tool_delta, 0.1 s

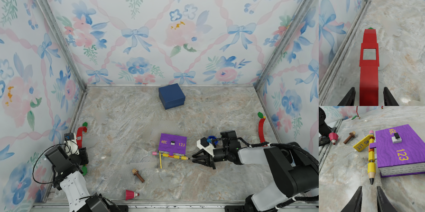R 164 832 343, -91 41 2, 14 26 96, 22. L -368 791 367, -16 62 77, 98 -1 22, 42. Camera 881, 0 78 62, 100 0 0

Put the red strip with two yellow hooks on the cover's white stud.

R500500500500500500499 L500500500500500500498
